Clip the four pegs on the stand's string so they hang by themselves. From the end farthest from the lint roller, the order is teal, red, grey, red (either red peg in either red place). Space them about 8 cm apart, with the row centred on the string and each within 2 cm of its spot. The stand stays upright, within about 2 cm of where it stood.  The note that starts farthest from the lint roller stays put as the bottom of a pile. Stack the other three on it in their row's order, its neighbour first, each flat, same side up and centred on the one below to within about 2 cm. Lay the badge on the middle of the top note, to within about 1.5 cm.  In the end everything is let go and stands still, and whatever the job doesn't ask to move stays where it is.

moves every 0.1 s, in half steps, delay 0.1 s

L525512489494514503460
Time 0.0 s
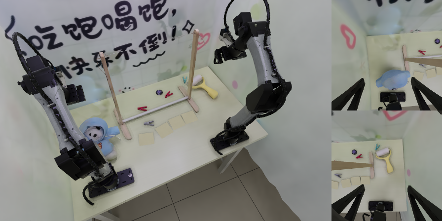C554 R571648430483589543593501536093 L406648365483589542593499538093

L551526479491526506460
L549524477491526508476
L558522471490532510500
L559520469490536514500
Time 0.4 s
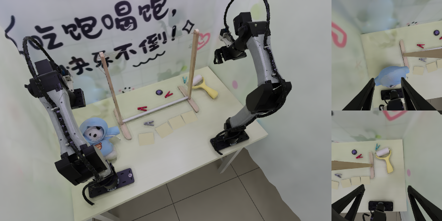C554 R571648430483589543593501536093 L413651363487590541596501528053

L550522473490532510500
L553526468488534510500
L557528467486538513500
L569538465482546513500
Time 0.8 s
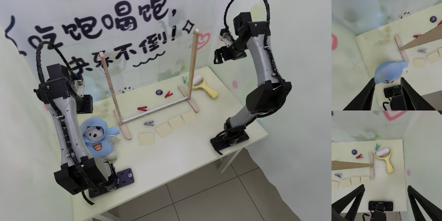C554 R571648430483589543593501536093 L422654359489591539599507511052

L571540465482550513500
L562540471482548513500
L559544477482548513500
L559546487480546514500
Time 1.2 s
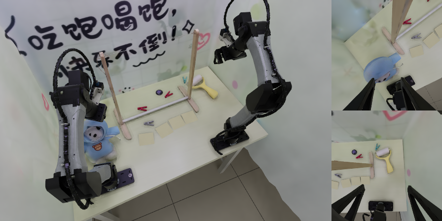C554 R571648430483589543593501536093 L434661355495594535598512483052

L556548496480546514500
L557548510480546514500
L557552520480544514500
L559552532480544514500
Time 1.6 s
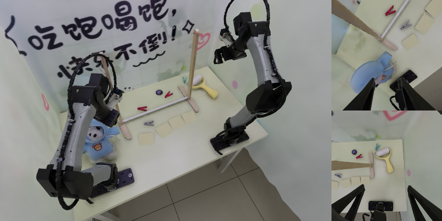C554 R571648430483589543593501536093 L445668354498597525589513456052

L558550538482542513500
L540534531490530510500
L539532534490530510500
L543532537490534510500
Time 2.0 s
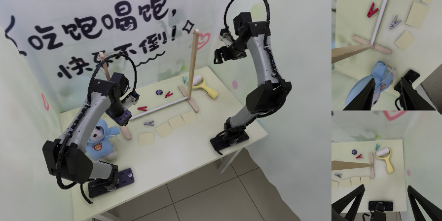C554 R571648430483589543593501536093 L454676359497599515577512437052

L541530533490530510500
L546530540492534510500
L549528544492536510500
L544522541494532509500
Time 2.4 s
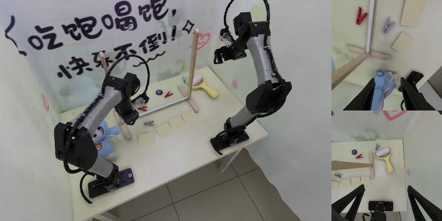C554 R571648430483589543593501536093 L461682364495600509565510425052

L546532542492534510500
L546536540492536510500
L541530535492534510500
L543536535492536510500
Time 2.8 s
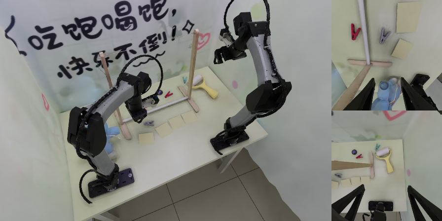C554 R571648430483589543593501536093 L470690372492600504550508413052

L544540539490540510500
L536534532492536510500
L536542532490536510500
L533542526492536510500
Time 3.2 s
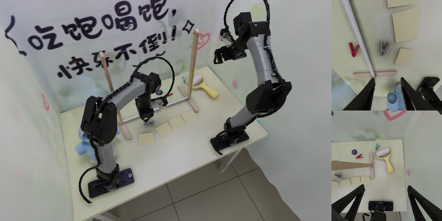C554 R571648430483589543593501536093 L476696377489599502536505407052

L534542528492534510500
L524530518493526507500
L514526512493522505500
L510522508495518505500
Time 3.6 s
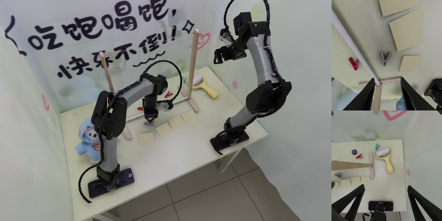C554 R571648430483589543593501536093 L481702381487599500522503403052

L510526508495516505500
L509526506495514505500
L509524504495512505500
L507520503495512505500
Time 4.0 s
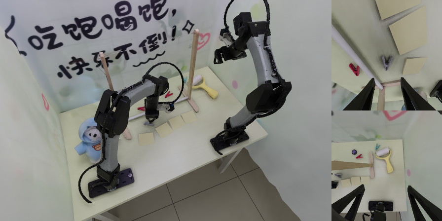C554 R571648430483589543593501536093 L482706382486599500516502401052

L507518503497512505500
L507518503497510505500
L506516501495510505500
L504514497495508505500
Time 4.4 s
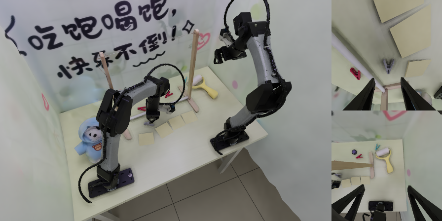C554 R571648430483589543593501536093 L483708384486599500512502401052

L501510496495506505500
L501504496497504505500
L501504494495504505500
L501502494495504505500
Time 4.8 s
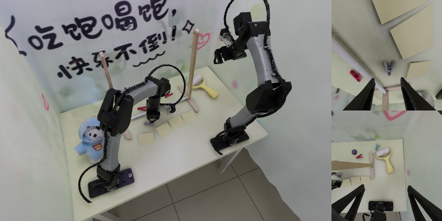C554 R571648430483589543593501536093 L483709384485599500511502401052

L499504494495504505500
L499502492495502505500
L496502491494502503500
L497500492
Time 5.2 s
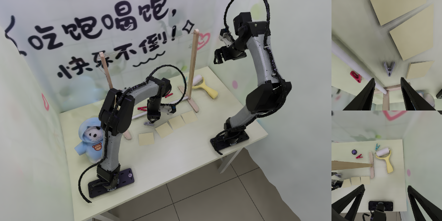C554 R571648430483589543593501536093 L483710384484599499510501400052

L497500496
hold
hold
hold
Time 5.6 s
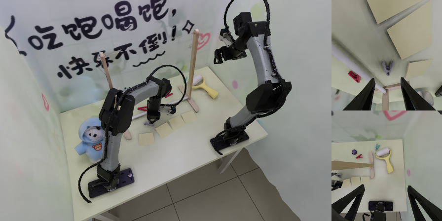C554 R571648430483589543593501536093 L483710383483599498509500400052

L498506500
L498512498
L496518499
L496524499500498500500
L493528497
L493528497
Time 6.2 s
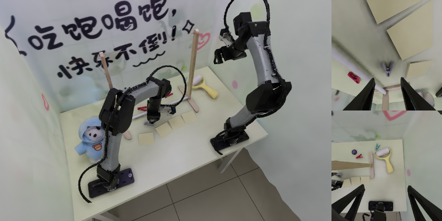C554 R571648430483589543593501536093 L483711383483599498509500400052

L491528497502496500500
L493528497
L494528499
L496526501
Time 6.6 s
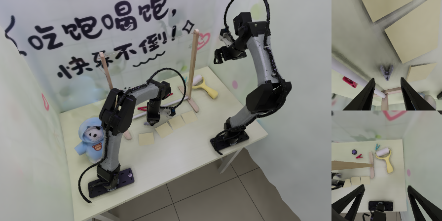C554 R571648430483589543593501536093 L482714382483599498509499400052

L496524503
L494526501
L494528499
L494526499
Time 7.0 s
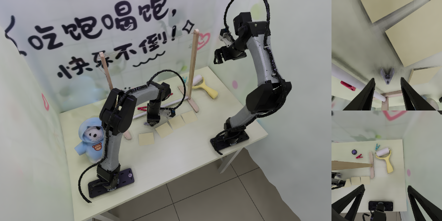C554 R571648430483589543593501536093 L483716383484599499509500400052

L492524499
L494524501
L492524499
L492524499
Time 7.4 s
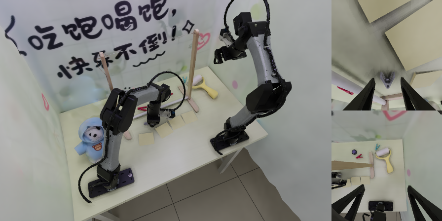C554 R571648430483589543593501536093 L483719383484599499509500400052

L491524497
L492524499
L492524499
L490524500
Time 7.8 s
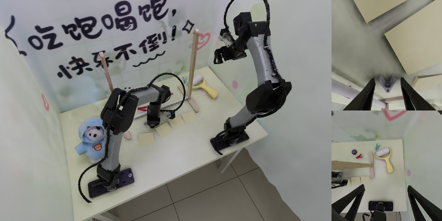C554 R571648430483589543593501536093 L483721382484599499509500400052

L489524498
L500500500500500500500
hold
L500498500
hold
L498500500500500500460
L498500500500498500460
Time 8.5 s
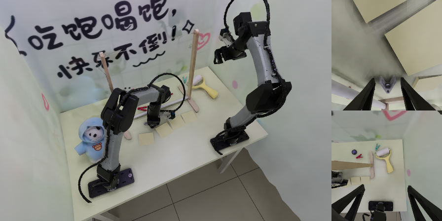C554 R571648430483589543593501536093 L483721382484599499509500400043

L498500500500498500478
L498500500500500500495
hold
hold
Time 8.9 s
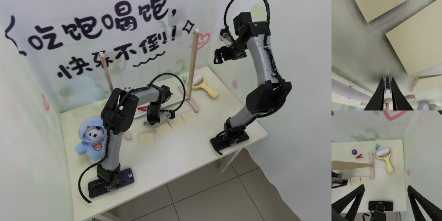C554 R571648430483589543593501536093 L483721383483599499509501400015

L500490498500498500506
L500478498500496500500
L500466500
L500456502
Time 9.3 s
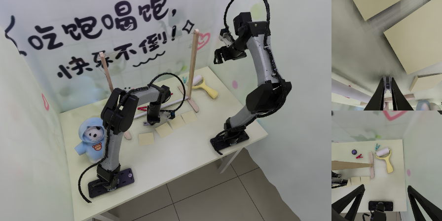C554 R571648430483589543593501536093 L482720382483598498509500400015

L506430509509502494500
L508408513519506491500
L514388520532512486500
L519378527543518480500
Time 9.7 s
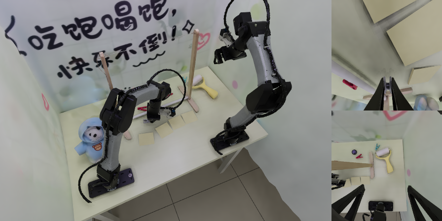C554 R571648430483589543593501536093 L483713383484599501508502400015

L523380526549522479500
L525390524551524479500
L526398520549526481500
L526396520551526479500
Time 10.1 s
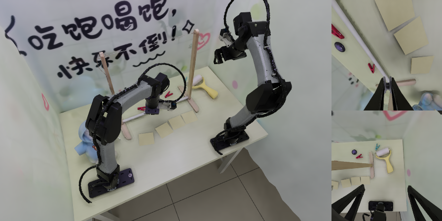C554 R571648430483589543593501536093 L485696386495597522500522402015

L528388521553526478500
L530380519555526476500
L530372519557526476500
L530370519557524476500
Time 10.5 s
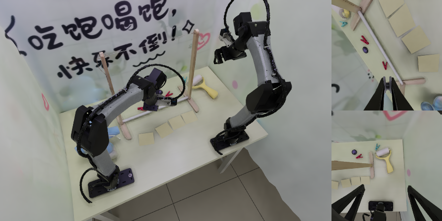C554 R571648430483589543593501536093 L488681387508590543491543410015

L530368521557524476500
L533366523558524473500
L533368525559524475500
L536368522558524473500
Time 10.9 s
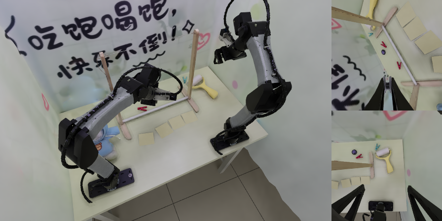C554 R571648430483589543593501536093 L490664389521576561486564425015

L538366518560526473500
L539364511562526472500
L539358501562526472500
L537352493564526472500
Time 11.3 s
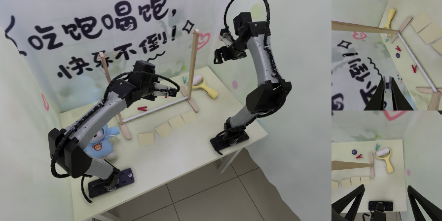C554 R571648430483589543593501536093 L494650391534559573485581443015

L535346481566526470500
L532344474566526470500
L527338471566526470500
L525334469566526470500
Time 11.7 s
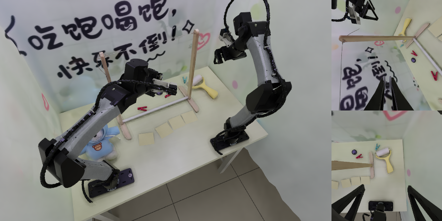C554 R571648430483589543593501536093 L498634389547536580488593465015

L522350496560524473500
L520366521554522474500
L516396523541516480500
L509416515532510484500
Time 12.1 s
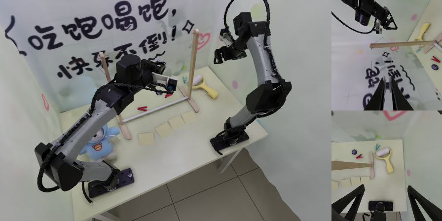C554 R571648430483589543593501536093 L501620392558514580494599487015

L507426493526508485500
L501426486524506486500
L498430488522504486500
L498432488522504486500
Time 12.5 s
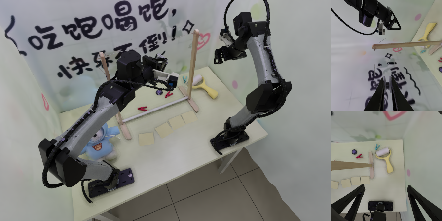C554 R571648430483589543593501536093 L503618392560512579494599490015

L496440489520502486500
L494454491516500489500
L495468493511500492500
L496486499506500497500
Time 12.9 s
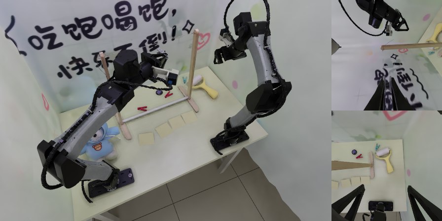C554 R571648430483589543593501536093 L502610391562501579500600499015

L498502502
L499510504
L501510504
L501510504
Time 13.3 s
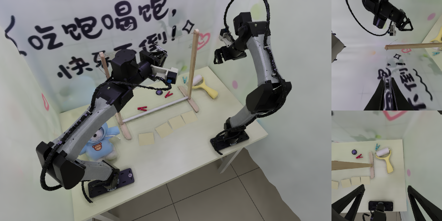C554 R571648430483589543593501536093 L502609391562500579501600500015

L501510504
L501510504
L502510502
L502510502
L502510502
L502510502
L502508502
L502508502
L502506502
L502504502
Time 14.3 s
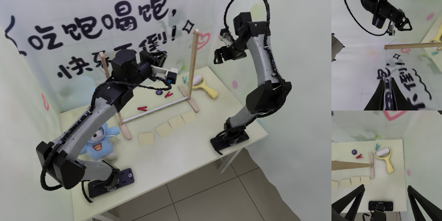C554 R571648430483589543593501536093 L502610391562501579500600499015

hold
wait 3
L506500511
L514500520
L519498529
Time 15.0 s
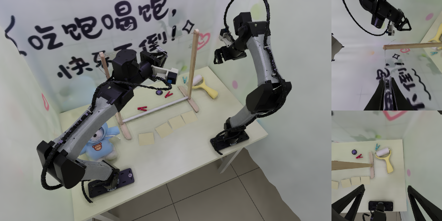C554 R571648430483589543593501536093 L503611392562502579499600498015

L519486527
L511472518505500495500
L508464513509500494500
L508462511509500494500
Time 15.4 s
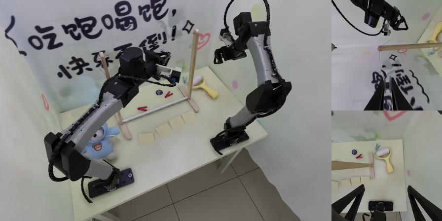C554 R571648430483589543593501536093 L506614397562506579497600495015

L508468511509500494500
L510470512507500495500
L508472509507500495500
L501470506507500495500
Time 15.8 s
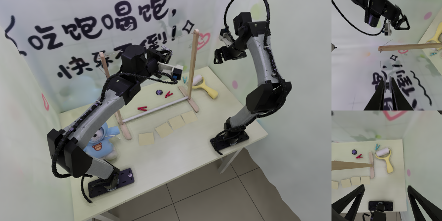C554 R571648430483589543593501536093 L507614399562506579497600495015

L492470503507500495500
L492470501507500495500
L494470501507500495500
L496470501507500495500
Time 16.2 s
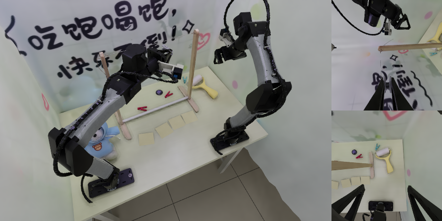C554 R571648430483589543593501536093 L507614400561506579497600495015

L498470498507500495500
L498472498507500495500
L498472500507500495500
L498476500507500495500
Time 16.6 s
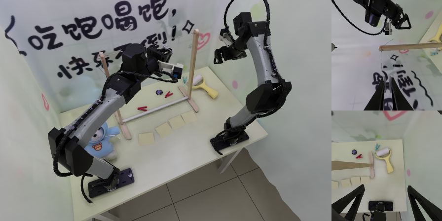C554 R571648430483589543593501536093 L507613400561505579498600496015

L498482500505500495500
L498492500
hold
hold
